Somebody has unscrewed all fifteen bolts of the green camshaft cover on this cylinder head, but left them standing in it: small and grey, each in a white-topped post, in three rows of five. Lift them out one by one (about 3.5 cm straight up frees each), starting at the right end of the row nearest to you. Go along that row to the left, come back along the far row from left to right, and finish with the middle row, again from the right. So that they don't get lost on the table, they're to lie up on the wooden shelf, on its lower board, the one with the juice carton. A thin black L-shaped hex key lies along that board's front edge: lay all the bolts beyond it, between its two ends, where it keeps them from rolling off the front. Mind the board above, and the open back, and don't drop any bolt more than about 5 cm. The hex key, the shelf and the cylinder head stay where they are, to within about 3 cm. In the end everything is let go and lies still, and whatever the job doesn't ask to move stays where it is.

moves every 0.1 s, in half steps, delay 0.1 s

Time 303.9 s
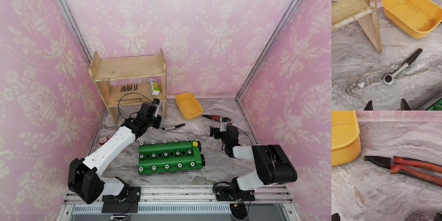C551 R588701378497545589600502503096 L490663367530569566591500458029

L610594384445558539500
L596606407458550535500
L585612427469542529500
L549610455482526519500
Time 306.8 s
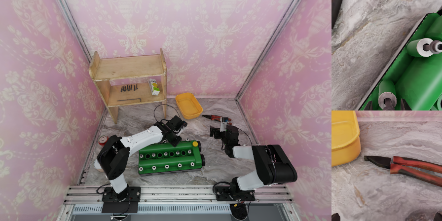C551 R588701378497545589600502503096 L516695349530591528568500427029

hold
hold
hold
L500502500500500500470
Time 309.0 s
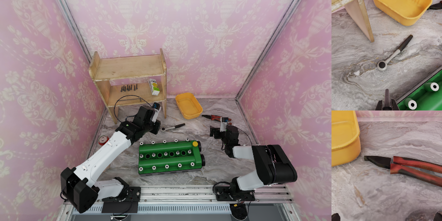C551 R588701378497545589600502503096 L484659360530567568591501458010

L331414576577436478491
L336418580578442483491
L341422580575450489491
L353422588566458495491
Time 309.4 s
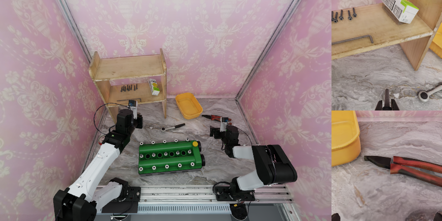C551 R588701378497545589600502503096 L457654370509540591600500490010

L363422593559466499491
L391446606541480501491
L413468613527490501491
L438474624518496501491
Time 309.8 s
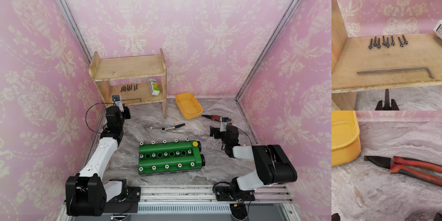C551 R588701378497545589600502503096 L434652386489524596599500511010

L454474628517496500491
L466486618510498501491
L469502604503498500491
L470510574499498501491
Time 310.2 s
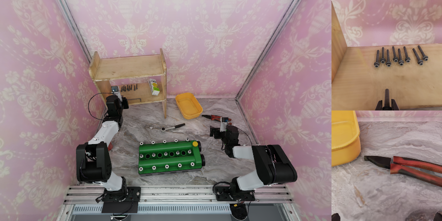C551 R588701378497545589600502503096 L428656406488525596599500512010

L470514551497496500491
L476508524
L482500510
L483492503
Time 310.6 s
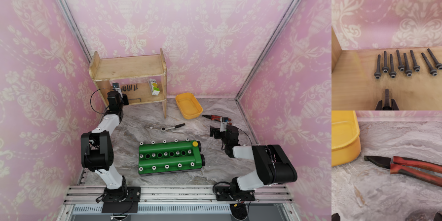C551 R588701378497545589600502503096 L426659415488528595599500513010

L484488502
L487488502
L493492502
L496494501
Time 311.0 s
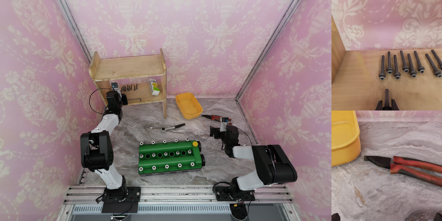C551 R588701378497545589600502503096 L424659415487528595599500514010

L499496501
L499496501
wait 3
L499486501501500501521
L500476500501500501521
L504478479500500500517
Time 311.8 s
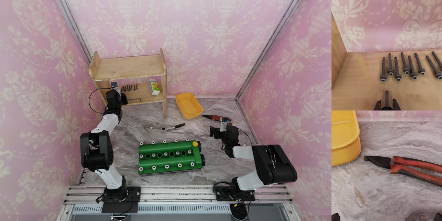C551 R588701378497545589600502503096 L424657415486526596599500514021

L506492453
L517504416493498499500
L525506391492498500500
L550520368483508497500
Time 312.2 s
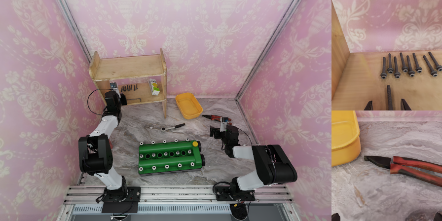C551 R588701378497545589600502503096 L424655409486526596599500514029

L570538356476518496500
L595554359465522496500
L608560365458524498500
L633562381450532499500
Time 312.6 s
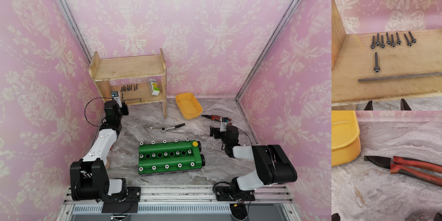C551 R588701378497545589600502503096 L434655390494531595600500507029

L645570385445538502500
L653578392438544507500
L655572397437546511500
L656556403441548515500
